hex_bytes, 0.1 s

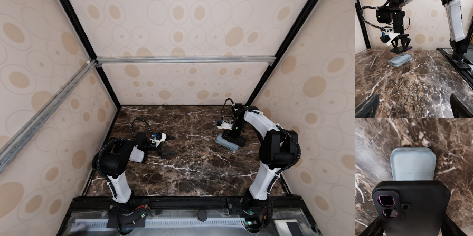R 361 708 435, 0 100 -1, 52 1 85, 74. L -20 653 340, 100 0 1, 1 -2 -100, 93. Camera 798, 0 77 64, 100 -1 0

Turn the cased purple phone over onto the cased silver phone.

84781983E7DA80E7F8A84800800800800800800008
